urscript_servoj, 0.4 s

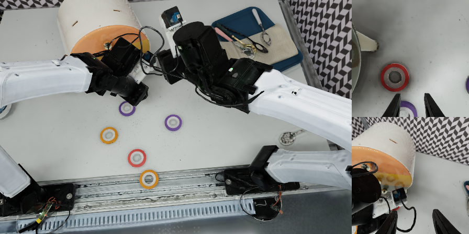R joints 46 64 47 -13 18 9, 289 -81 234, 79 38 -48, 44 -90 1, 51. L joints -46 103 63 -25 -1 -1, 288 15 53, 30 -29 -91, -70 -72 0, 31. Camera -109 -67 713, 42 -3 -91, -9 -100 -1
servoj([0.8069, 1.1171, 0.8194, -0.2215, 0.3058, 0.1570]) # right
rq_move(110) # right
servoj([-0.7947, 1.8003, 1.1039, -0.4370, -0.0227, -0.0172]) # left
rq_move(166) # left

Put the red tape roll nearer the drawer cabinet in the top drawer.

rq_move(113) # right
servoj([-0.7630, 1.8900, 1.1247, -0.3692, -0.0088, 0.0124]) # left
rq_move(169) # left
